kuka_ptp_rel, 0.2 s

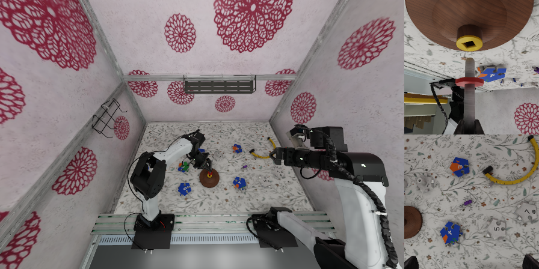R joints -3 62 91 -86 -8 3, 212 -289 327, 56 11 -82, -1 -99 -14, 94. L joints -32 110 83 -61 46 -93, 240 11 125, -35 -61 -71, 87 -50 0, 10. Camera -56 59 799, 64 0 -77, 0 -100 0

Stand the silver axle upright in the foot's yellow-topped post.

L: PTP_REL {A1 -0.10, A2 -0.05, A3 -0.15, A4 0.20, A5 -0.01, A6 -0.15}
L: GRIP(0.0)
